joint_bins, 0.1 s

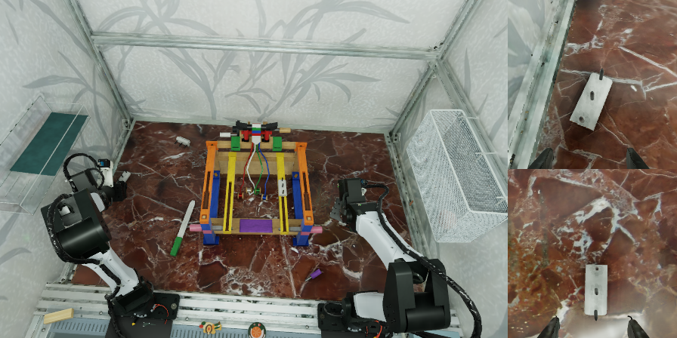R joints 8 76 43 -31 15 28, 302 -307 79, 45 -20 -87, -40 -92 0, 49. L joints 36 100 47 9 20 19, 379 500 46, 73 10 -67, 13 -99 0, 54. Camera -155 -23 967, 57 3 -82, 6 -100 0

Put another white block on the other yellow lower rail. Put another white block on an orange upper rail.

128 128 127 129 129 129 140 128 128 127 129 128 128 151
